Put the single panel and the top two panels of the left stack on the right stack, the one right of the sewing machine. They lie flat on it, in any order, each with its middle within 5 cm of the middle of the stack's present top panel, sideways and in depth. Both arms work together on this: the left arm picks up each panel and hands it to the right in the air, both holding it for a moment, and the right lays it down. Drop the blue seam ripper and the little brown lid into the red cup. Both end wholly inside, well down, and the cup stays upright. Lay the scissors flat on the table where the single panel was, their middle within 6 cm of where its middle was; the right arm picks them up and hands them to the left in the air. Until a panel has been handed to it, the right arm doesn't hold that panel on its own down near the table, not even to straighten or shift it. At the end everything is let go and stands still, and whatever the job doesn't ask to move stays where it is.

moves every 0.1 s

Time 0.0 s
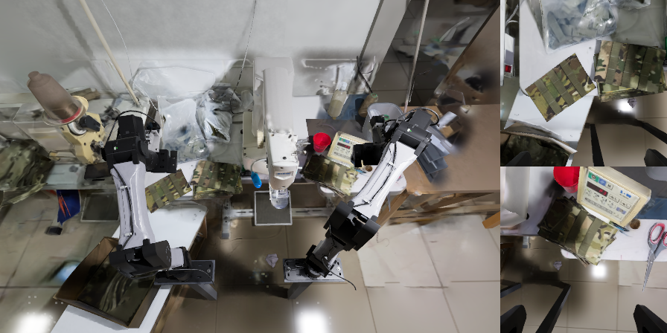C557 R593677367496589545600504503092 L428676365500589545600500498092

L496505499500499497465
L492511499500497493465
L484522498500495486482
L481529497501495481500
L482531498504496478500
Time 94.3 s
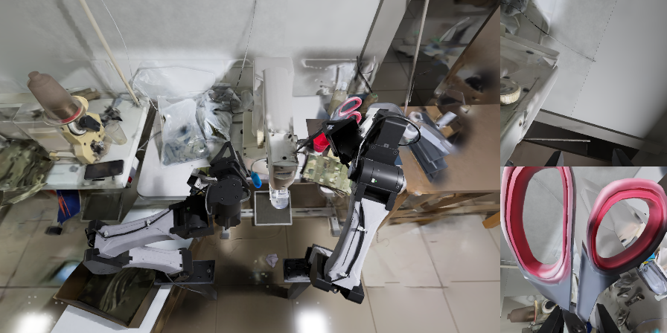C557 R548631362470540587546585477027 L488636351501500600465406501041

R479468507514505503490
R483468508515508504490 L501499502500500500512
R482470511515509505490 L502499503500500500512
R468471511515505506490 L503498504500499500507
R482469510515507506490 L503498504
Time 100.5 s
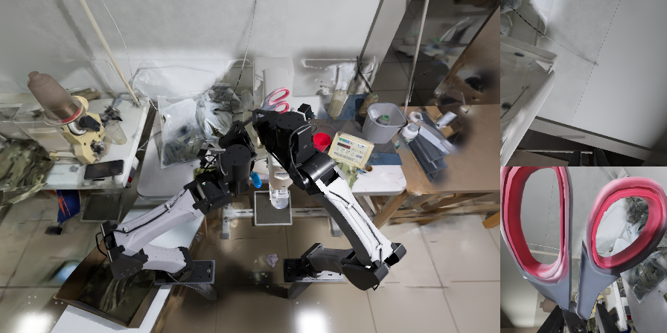C557 R505631374460520589532595493027 L493636372499502600465406501012

R502497500 L502495500501502499490
R502497500 L502495500501502499490
R502497499 L502495500501502499490
R501497499 L502495500
R501497499 L502495500
R501497499 L502495500
R501498499 L501495499
R500498499 L501496499
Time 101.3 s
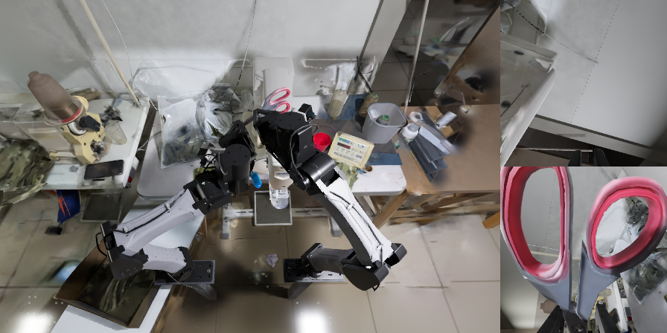C557 R506631374461519590531595493027 L493636372501501600465406502012

L500497500
L500497500
L500498500
L499498500
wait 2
R499500500500500500523
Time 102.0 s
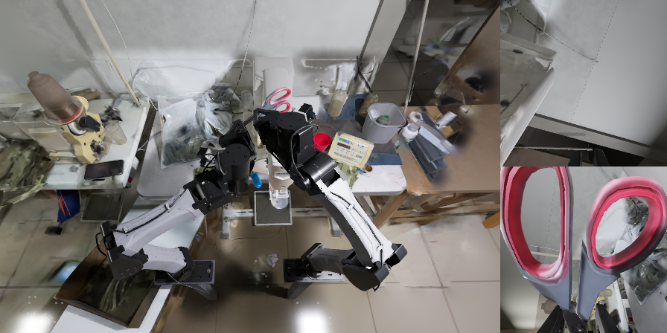C557 R506630374461519590531595494028 L493635372501501600466406502012

R499500500500500500524
R499501501500500500520
R499501500 L498500500
R499501500 L497500500
L497500500
R499500500 L497500500
R506498492 L498500500
R513496483
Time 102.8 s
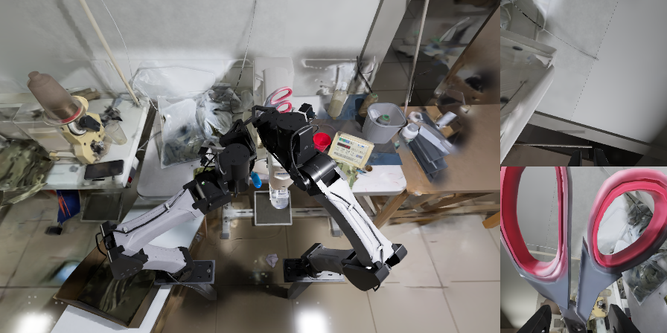C557 R506630374461518590532595495050 L494635372503501600465406502012

R525494477500502501500 L491501501
R535497473498504500500 L484501503499499501490
R538503476497505499500 L480501503
R541510488494507495500 L470503503497501503490
R544514499493509493500 L463506502495503504490
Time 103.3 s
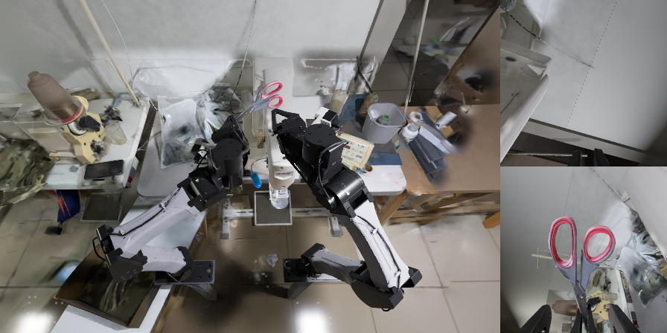C557 R520624364465513593528596497050 L486633375498500600464407499012

R542516504493508491500 L459511503493504506490
R538514507493503488478 L462520502491505507490
R536510509494498485478 L466528503488507508490
R532507511494495483489 L471534504486508508490
R526516514492491481500 L472540504484508507490
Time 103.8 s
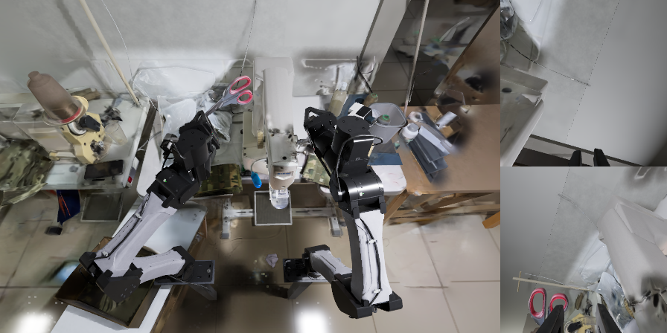C557 R540623368480518596540591492028 L466632378495505600466406503012

R522526518490488481500 L474543503483509505490
R523533519488487481500 L475544502483509503490
R523533515490486483500 L477545500482509501490
R522531512492486484500 L480547498481509500490
R522531509493486485500 L481548497481509499490
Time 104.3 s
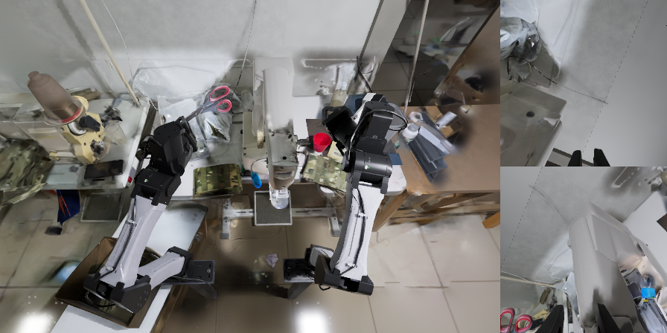C557 R554632376479533592559579485028 L450642382495520598468407518012

R512524506494488489500 L491540496485508499490
R514529508493489490500 L492541495484508498490
R518532508493489490500 L490542494484507497490
R528536509493491489500 L483547495482506496490
R520533508492492493500 L489542495485505498490
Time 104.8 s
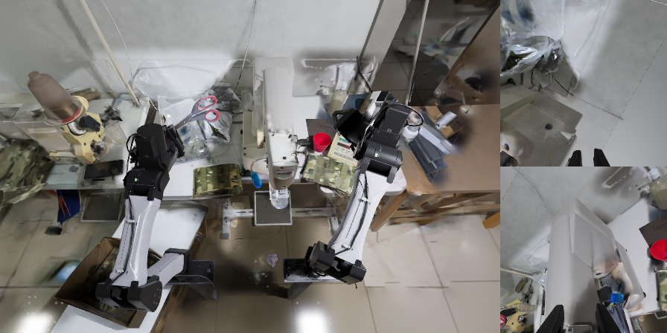C557 R564640379478539589572568488028 L439652382496534594465411530012

R518537508492491494500 L494545496483507497490
R519541507492491493500 L493549497482507496490
R527546508491491492500 L487554497480506495490
R520539506491493495500 L491547497483505496490
R519540506491492496500 L496548495482506495490
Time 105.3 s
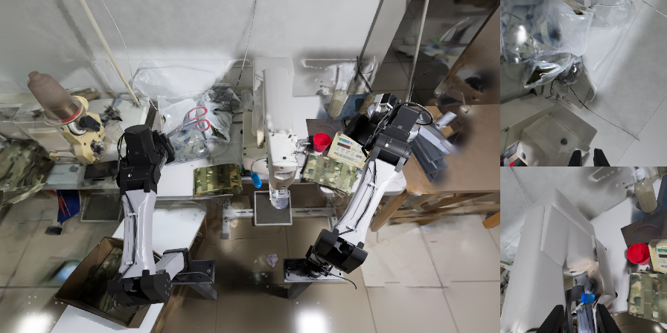C557 R573650383477547585581558490028 L432662382498547588462418543012

R519542504492492496500 L496549494482506494490
R525547505491492495500 L489555493480505493490
R519541504492493497500 L494548493483504494490
R519541503492492497500 L497549492482505493490
R519542502492492497500 L497549491482505492490
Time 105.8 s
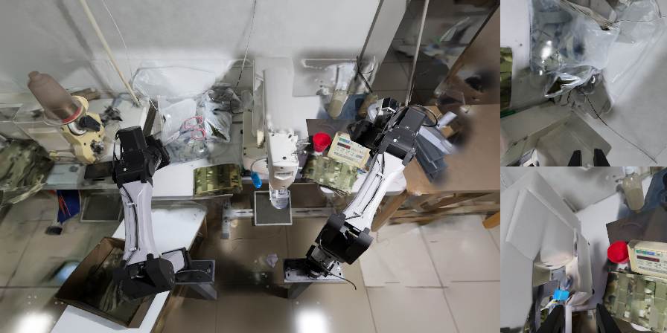C557 R582660386477553582587548493028 L425673383500560580458427554012

R524547502492492496500 L492553491480504491490
R517542501492493499500 L496546490483504492490
R517542501492493499500 L499546489483505492490
R519541501493493498500 L498547487483505491490
R524547501492492497500 L494553486481504490490
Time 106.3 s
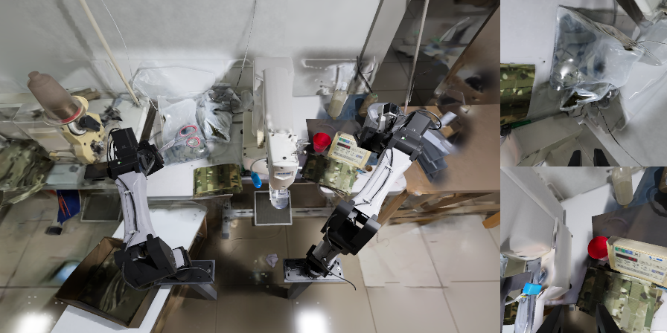C557 R590672388477559577592539497028 L418685383503571570454439564012

R518541500492494499500 L499547487483504490490
R519542499493494499500 L501546485483504490490
R520543499493494497500 L500547484483504489490
R526549499492494496500 L496553483481503488490
R522543500493495498500 L500545484483503489490
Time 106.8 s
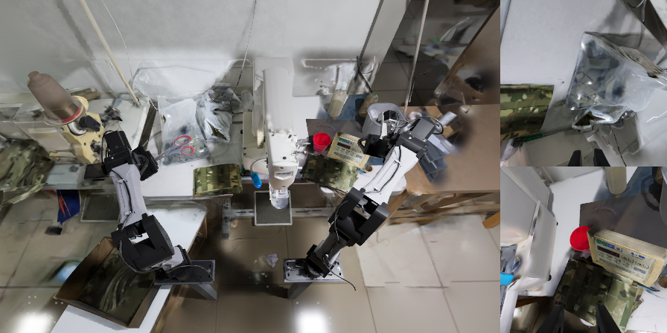C557 R598684389476565572594533503028 L411698382506581559449452571012

R524543499493495497500 L502544483483504488490
R526543499493495495500 L501544482483504487490
R531548499493495494500 L496548481481503486490
R525540499493496495500 L501537482484503488490
R526540498494496495500 L501532483486503488490
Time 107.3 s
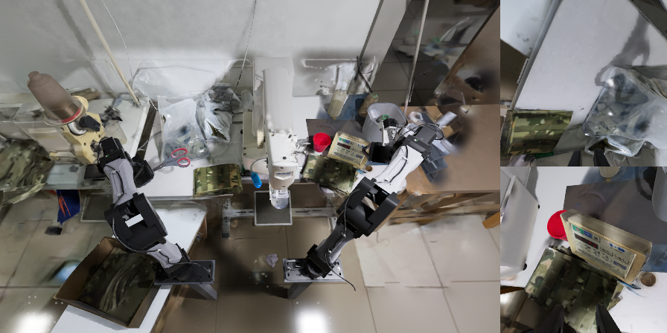C557 R606697390476570567596526508028 L404713379512589545445468578012

R527540498494495494500 L499529484487503488490
R532545499494494493500 L493535484485502486490
R527537498494496495500 L500531483486503487490
R528535498495496494500 L502530482486503487490
R530533498496495492500 L501528481487503486490
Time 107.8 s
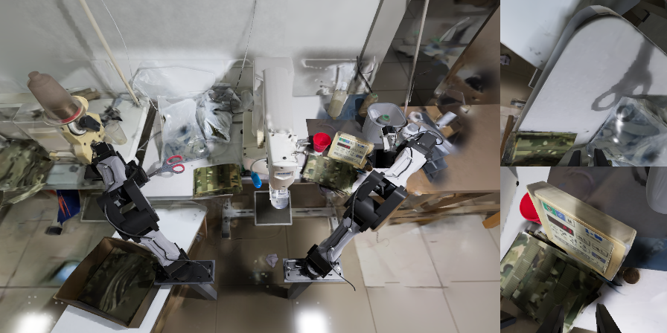C557 R614709391477575563597518514028 L396723379516592535444479580012

R535539499495494491500 L495532481485502485490
R528535497495496494500 L501527480487502486490
R527535496494496495500 L510525481488503487490
R526532495495496495500 L515521482490503488490
R527532496495496495500 L514521483491503488490
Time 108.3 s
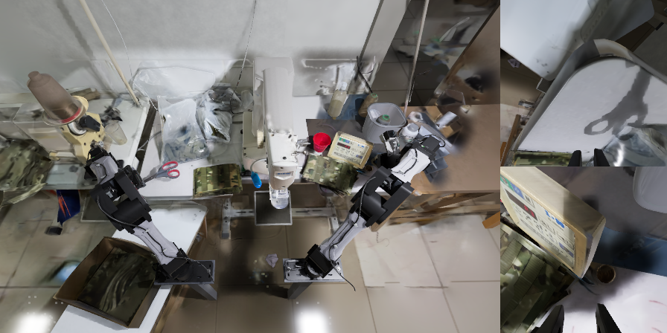C557 R624718392481578560598507521028 L389732378521594528443488581012

R524533494495496496500 L513522482491502488490
R520530493495497497500 L514519484491501489490
R514522493496498499500 L516513486493501490490
R513520493496499499500 L517511487494502491490
R513519494496499500500 L516510488494502492490
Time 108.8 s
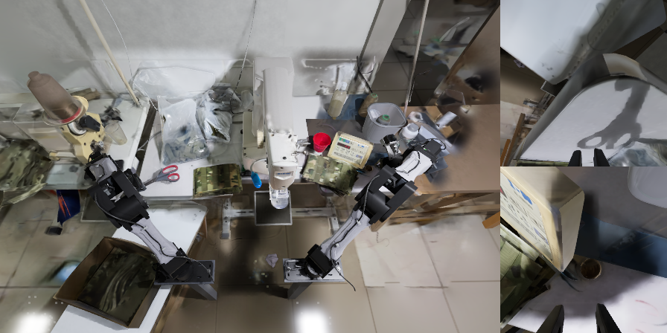C557 R629724392484580558597501525028 L388736376523594525443492582012

R513520494495500501500 L516512488494501492490
R512522493495500501500 L516513488494501492490
R511522491495500502500 L517514488494501491490
R510522491495500502500 L517515487494501491490
R511521491495500502500 L518516486494501491490
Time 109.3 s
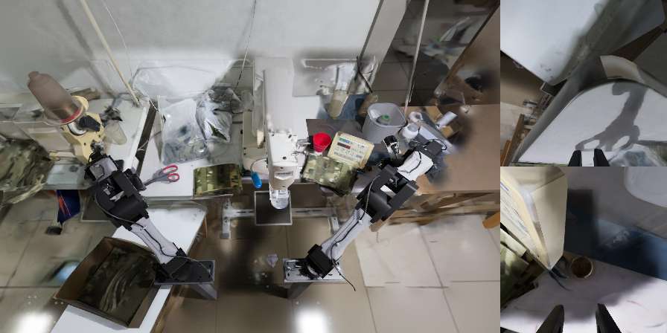C557 R632727393485581557596498527028 L388737377523594526443492582012

R508519491495501502500 L518514486494501491490
R506516492496501503500 L519514485493501491490
R504515492496502503500 L520514484493501490490
R504515491496502504500 L520514483493501490490
R503515491496502504500 L520513483493501490490
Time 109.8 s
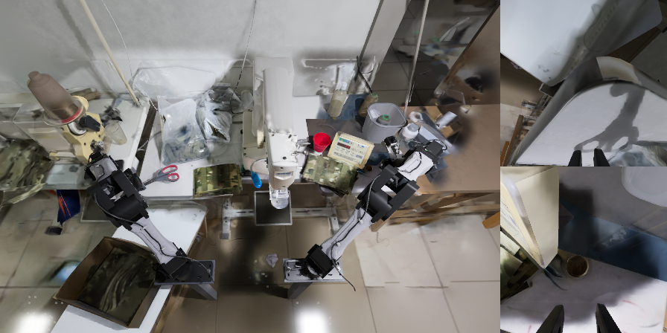C557 R633727393486581557596497528028 L388738377523594526443491582012

R502515491495502505500 L521513483493501490490
R502514491496502504500 L519511485493501491490
R500510493496501504500 L516507488495501492490
R498504495498500503500 L513502491496500494490
R497501498 L509499494498500496490
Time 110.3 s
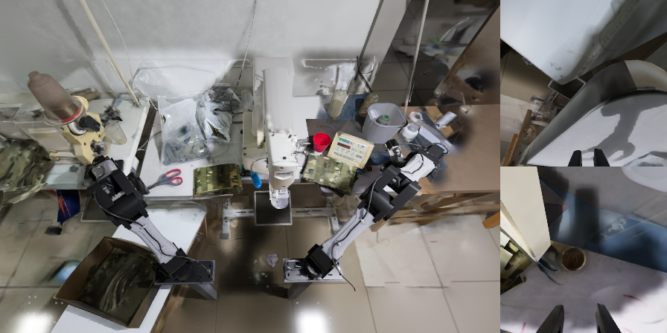C557 R635731391486582555596499526028 L391741374529593521444499583012

R496500498 L506499496
R496500499 L503498498
R497500499 L501498499
R498500500
L499498501
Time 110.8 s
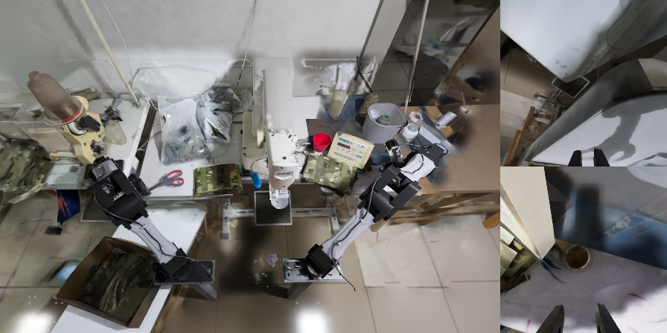C557 R634731391484583554596501526028 L393741373531593520444501583012

L499498501
L499498501
L499498501
L499498501
L499498501
L499498501
L499498501
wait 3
R498499501501497500500 L499505501
R497499501503493500500 L499511501
R494499500505486501500 L499514501
R492500499507481502500 L497516503
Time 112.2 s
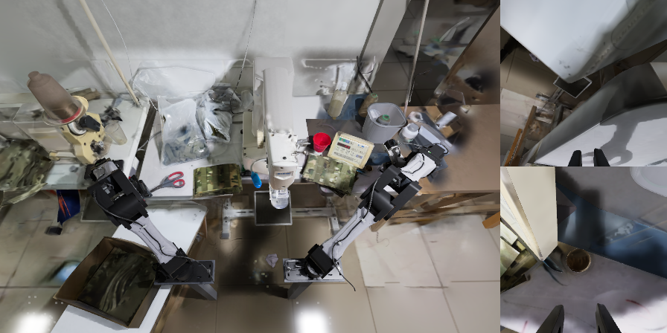C557 R634731392481581555594499534028 L394743372532593519444503583012

R489502498508478502500 L495512505
R485503497508476502500 L495510506
R481503499509474503500 L495509506501500502525
R480504500509473503500 L496508505501500501525
R478507502509473503500 L496498504501500501518
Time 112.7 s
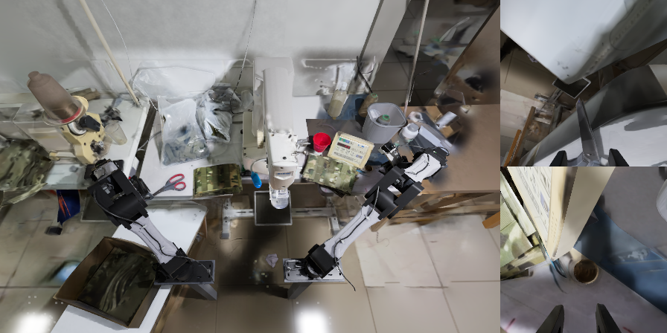C557 R632733393465575556580493560028 L394744372531593519444502583035

R475510501508473503500 L495488504
R473512503507478503500 L496475501
R473513504505483503500 L496465498
R475511504504488503500 L497461495
R477509506502491503500 L498463493
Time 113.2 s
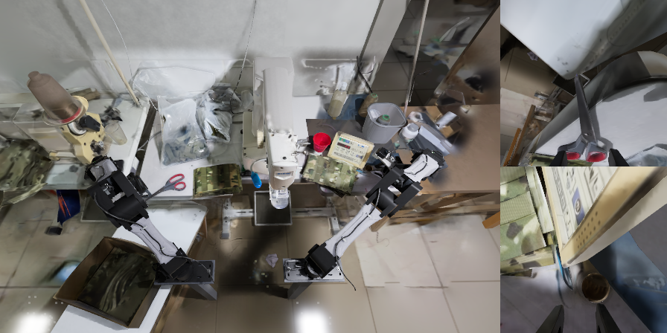C557 R628737395454571554565485574028 L393737372531593520443501582035

R479510505501494503500 L499468492
R482512503500496504500 L499473492
R484512502499498504500 L499476492
R488510503 L498477494
R489510503 L498478495
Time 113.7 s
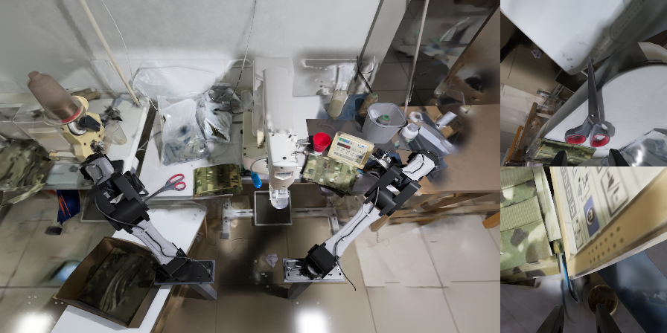C557 R625739396452570552563486576028 L393731370532593519443502582035

R489509504 L498479496
R489508505 L497479496
R489508505500499502500 L497479496
R489507504 L497481497
R489507503 L497484497
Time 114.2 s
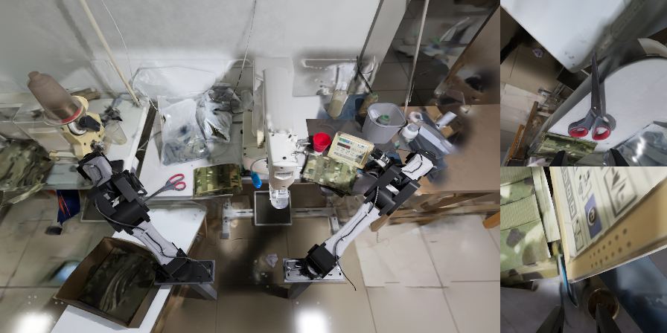C557 R625740396452570553562485577028 L393728369532593519443503582035

R490506502 L497487498
R491504502 L497488499
R491504502 L497488500
R490504502 L496488500
R492502502 L497490500
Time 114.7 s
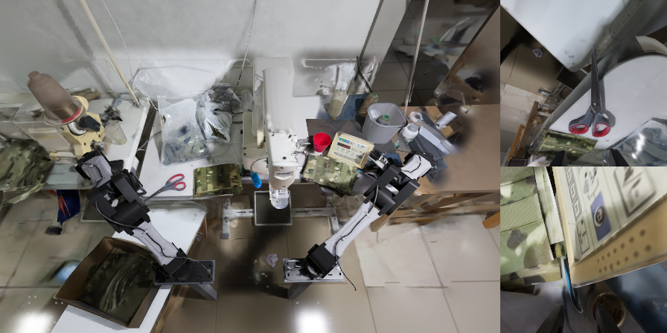C557 R623742396450570552562486577028 L393726369531593520444501583035

R495499502 L498494499
R499497502 L499498498
R501497500
R501497500
R501498499
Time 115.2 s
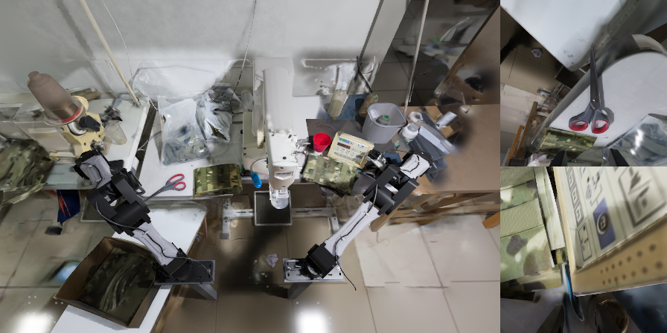C557 R622742397450569552562487578028 L393724368531593521444501583035

R501498499
R501498499
R501497500
R501497500
R501498500
R501498500
R501498500
R501498500
R501498500
R501498500
R500498500
R500498500
R500498500
R501498500
R501500498
R501503497499501500500
R500504497
R500506499
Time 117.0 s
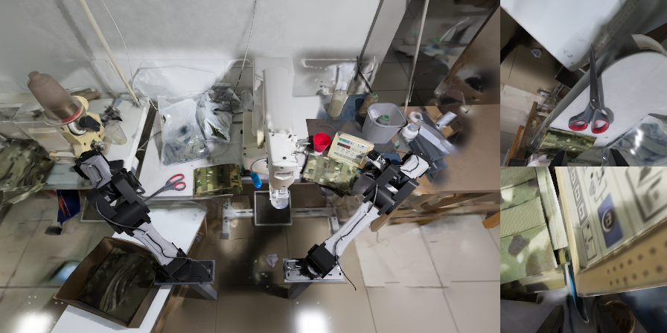C557 R622743396449569551562489577028 L393724368531593521444500583035

R500506500499500500500
R501505501
R501505500
R501507500
R501508500
R501509500499500501500
R501511500
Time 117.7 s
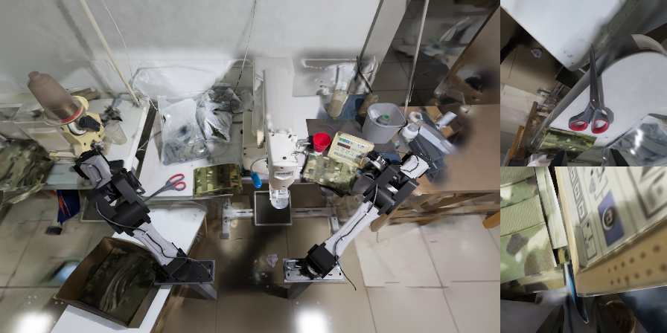C557 R622744397450569552562488577028 L393724368531593521444500583035

R500512500
R500513500
R500514500498500502500
R500515500498500502500
R500517500498500502500
R500518499497500503500
R500519499497500503500
R500519500497500503500
R500519499497500503500
R500519499497500503500
R500519499497500503500
R499519499497500503500
R498516498497500503500
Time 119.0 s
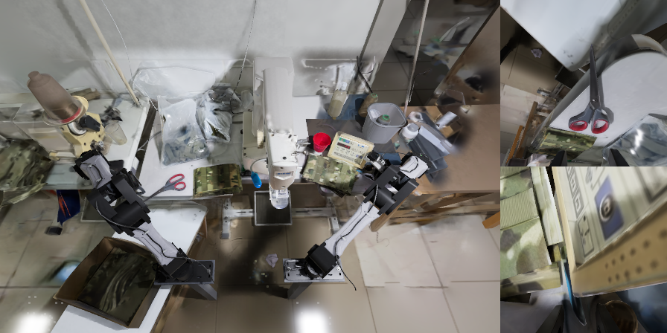C557 R622746397449568552563488577028 L393724368531593521444500583035

R500500500500500500500
R500500500
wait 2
R498500498
R496499497499500501500
R495499498
R494499499499499500500
R494500500
R493500500
R494499500
R494500500
R494500500
R494499500
R494500500
R494499500
R495500500
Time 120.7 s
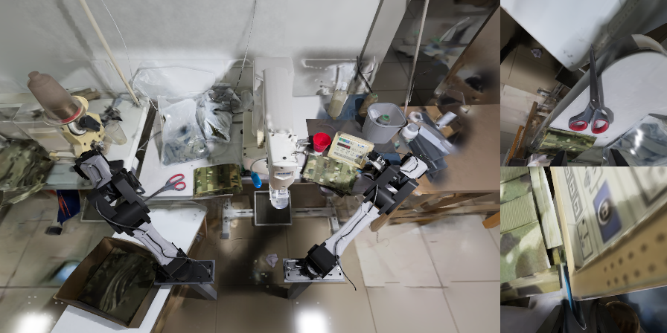C557 R622746398448567553563489577028 L393724368531593521444500583035

R496500499
R497500499
hold
R502499499
R502498499
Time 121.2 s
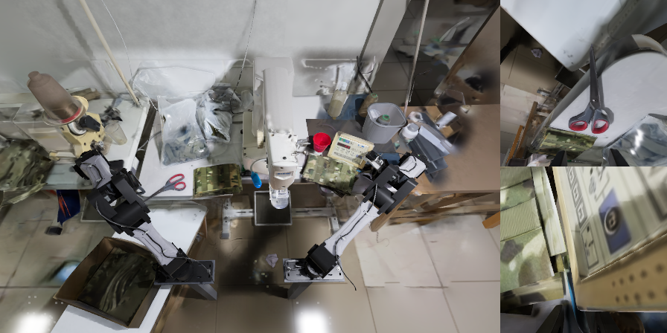C557 R620746398447567552563490577028 L393724368531593521444500583035

R502499499
R502499499
R502499499
R502499499
R502499499
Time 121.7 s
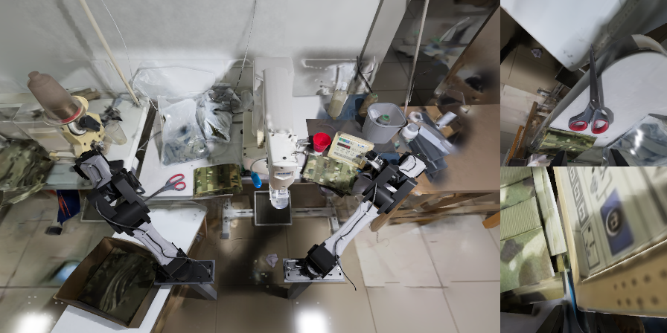C557 R620746398448568551563490577028 L393724368531593521444500583035

R502499499
R502499499
R502499499
R502499499
R502499499
R502499499
R502499500
R501499500
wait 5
R501499500501500500495
R500500500501500500495
R500500501501500501494
